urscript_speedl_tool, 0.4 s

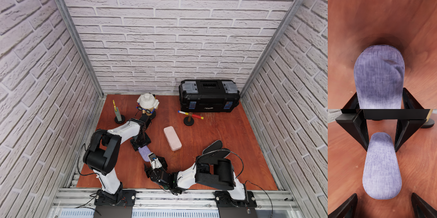R -59 878 303, -50 44 74, 83 0 56, 81. L -123 865 390, 0 100 0, 83 0 56, 58. Camera 900, 1 78 62, 100 -2 0

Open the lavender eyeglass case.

speedl(in_tool([-0.011, -0.001, 0.023, 0.00, 0.00, -0.01]), a=5) # right
rq_move(52) # right
speedl(in_tool([0.000, 0.000, 0.000, 0.00, 0.00, 0.00]), a=5) # left
rq_move(130) # left
